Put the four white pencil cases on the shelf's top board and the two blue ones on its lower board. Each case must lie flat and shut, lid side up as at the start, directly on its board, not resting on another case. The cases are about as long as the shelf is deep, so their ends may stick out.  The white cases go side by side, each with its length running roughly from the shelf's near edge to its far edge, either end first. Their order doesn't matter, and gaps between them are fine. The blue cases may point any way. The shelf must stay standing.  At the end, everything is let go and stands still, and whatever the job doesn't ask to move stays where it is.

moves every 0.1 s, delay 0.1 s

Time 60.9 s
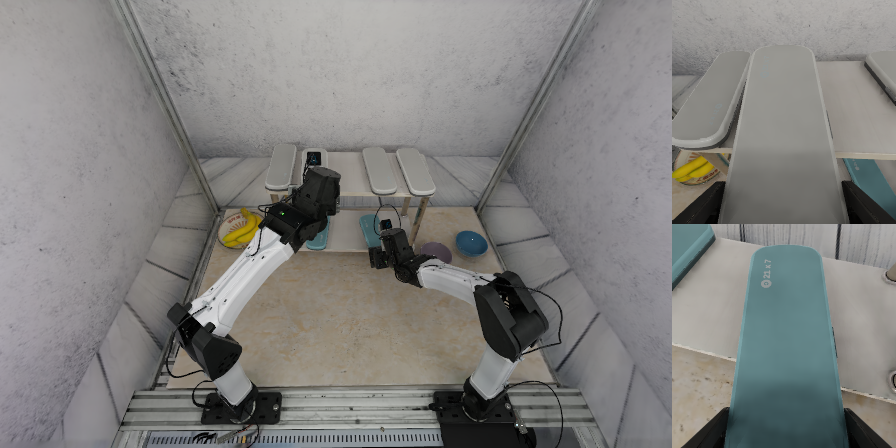C549 R540697400488564576598498517075 L486625397495540591600504504075

R504495544507513502490 L505494551503507496490
R505500540504510501490 L506497549502506496490
R508508534501508500490 L509503544500505497490
R510513528499507499490 L510510537498505497490
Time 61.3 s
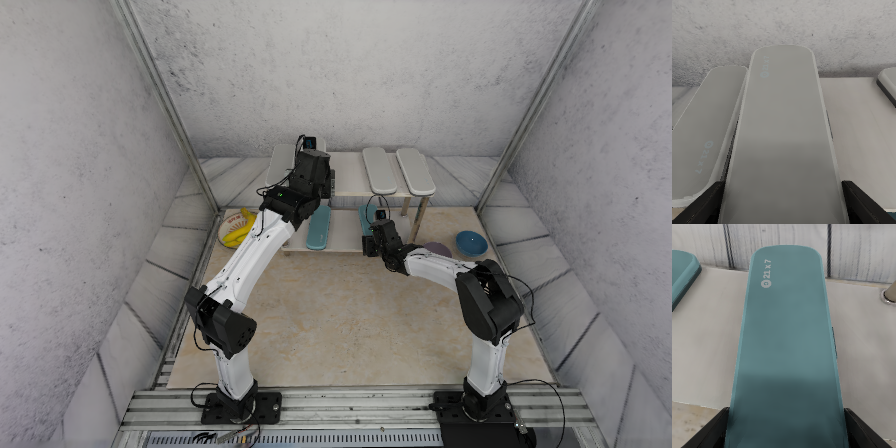C549 R538697410492563578599499511075 L485624410498540591600502501075

R509512520500505499490 L509512527498504498490
R507512516500504500490 L507514522497503498490
R505510515500503501490 L506513519497502498490
R504509517500503501490 L505511519498502497490
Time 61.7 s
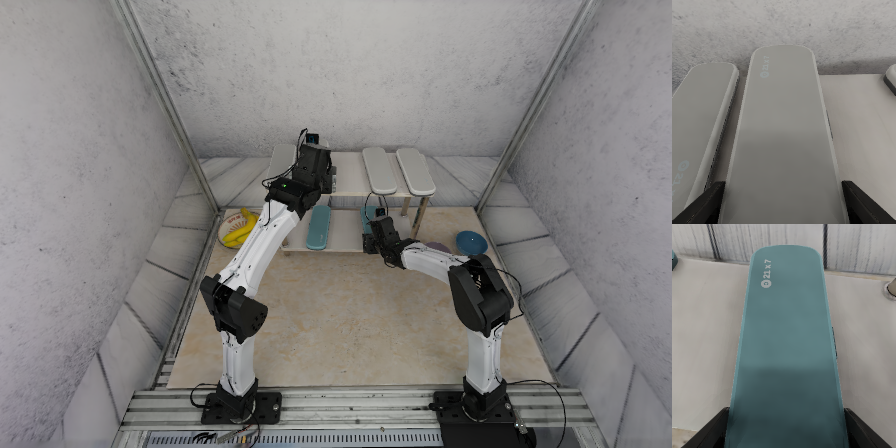C549 R539701413495567574600498509075 L486628415499546589600503499075

R504509517501503501490 L504513518498501497490
R504508515501503501490 L504513516498501497490
R504508513501503501490 L504511516499501497490
R504507513502504501490 L504509516500501496490
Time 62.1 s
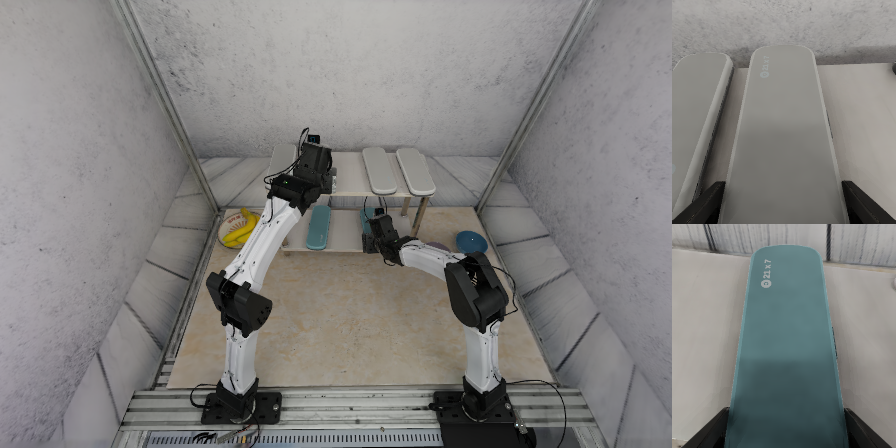C549 R539704414495570572600498509075 L486632416500550586600504498075

R504507513502504501490 L504509515500500496490
R505507514502504501490 L504509515500500496490
R505506513503503501490 L505507515501500496490
R505505512503503501490 L504505515502500496490
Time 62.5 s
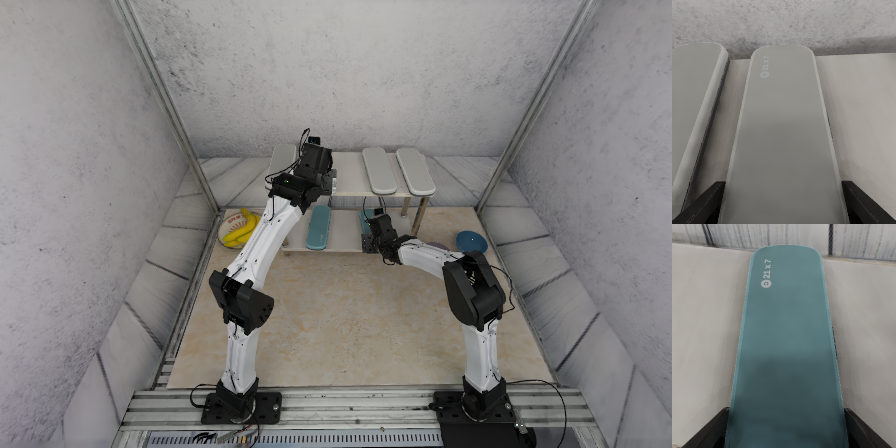C549 R539704414495570571600499509075 L486634416500553585600504498075

R505505511503503500490 L504504514502500496490
R505505511503503500490 L504504514502500496490
R505505511503503500490 L504504514502500496490
R505505511503503500490 L504504515502500496490
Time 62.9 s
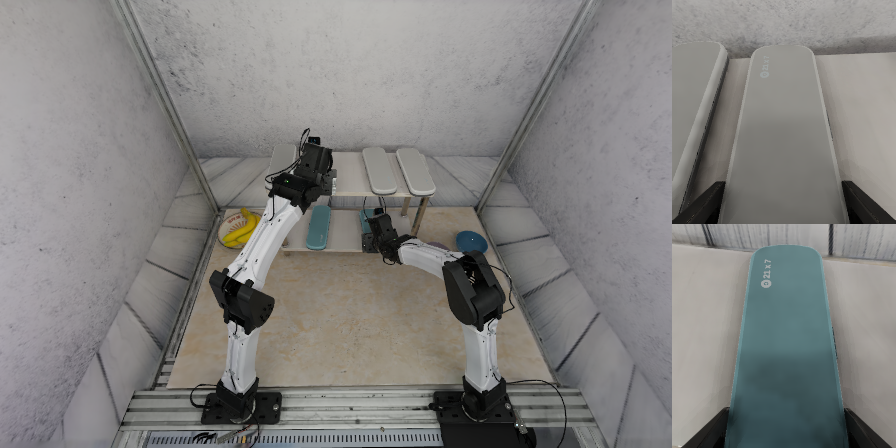C549 R539704415495570571600499509075 L486634417500553585600503498075

R505505510503503500490 L504504513502500497490
R505504507502503500490 L503503509
R504502503 L503502504
R503501501 L502501502
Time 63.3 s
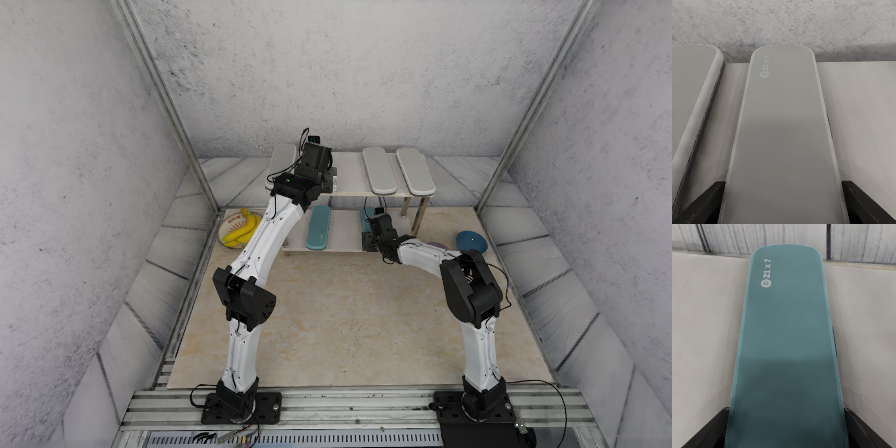C549 R539706417495569572600500507075 L487635420501551586600501498075

R503501500
R502501500
hold
hold
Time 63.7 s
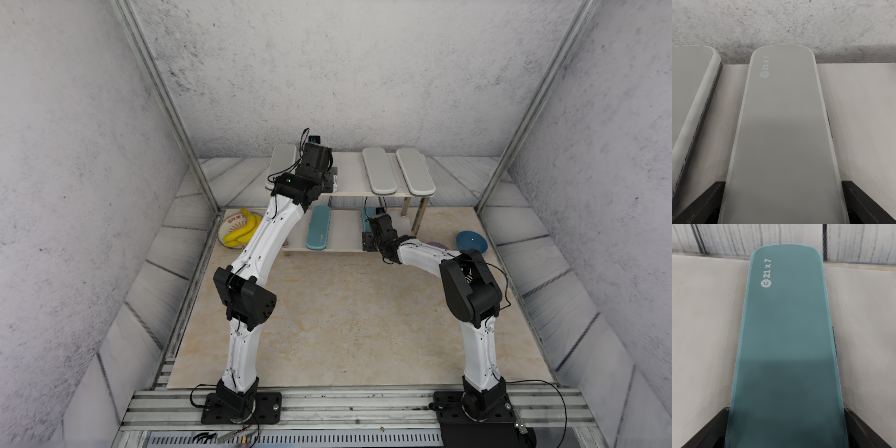C549 R540706417496568573600499506075 L487635420501551586600501498075

hold
hold
hold
R500500499500499500521 L500500499500500500514
R500500499500499500521 L500500499500500500513
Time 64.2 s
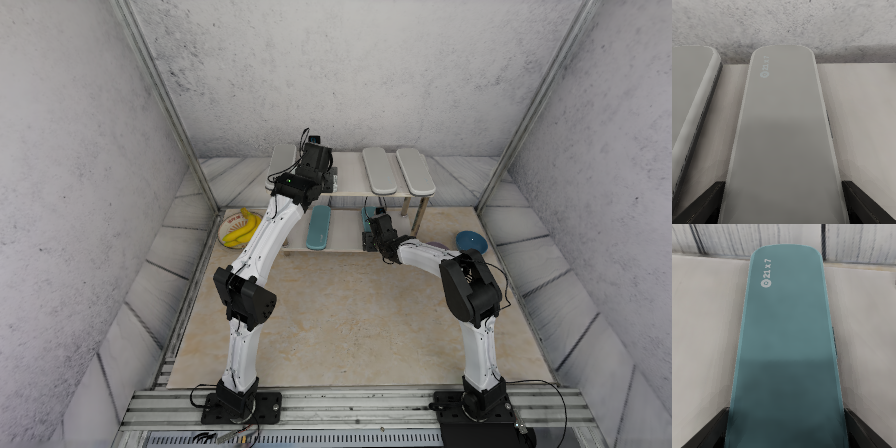C549 R540706417496568573600499506075 L487635420501551586600501498075

R500500499500499500518 L500500499500500500511
hold
hold
hold
R499489495504499500500 L500489496504500500500
